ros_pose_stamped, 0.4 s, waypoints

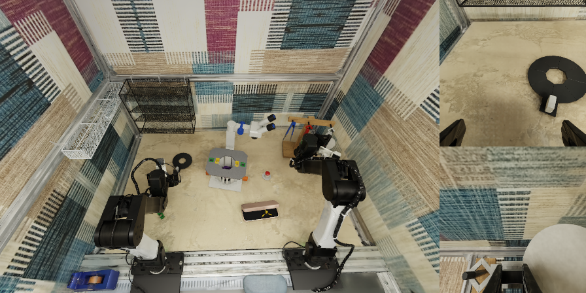R 471 -475 211, 48 -88 0, 1 0 -100, 20. L 383 330 82, 87 16 -46, 13 -99 -9, 93. Camera -112 56 884, 63 -1 -77, -3 -100 -1
right_pose: {position: {x: 0.4708, y: -0.4745, z: 0.2107}, orientation: {x: -0.171, y: 0.685, z: -0.686, w: 0.175}}
right_gripper: {position: 0.0198}
left_pose: {position: {x: 0.3832, y: 0.3297, z: 0.0819}, orientation: {x: -0.854, y: -0.035, z: -0.514, w: 0.072}}
left_gripper: {position: 0.0932}

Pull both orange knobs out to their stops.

right_pose: {position: {x: 0.4708, y: -0.4747, z: 0.2107}, orientation: {x: -0.170, y: 0.686, z: -0.686, w: 0.174}}
right_gripper: {position: 0.0385}
left_pose: {position: {x: 0.3833, y: 0.3297, z: 0.0820}, orientation: {x: -0.854, y: -0.035, z: -0.514, w: 0.072}}
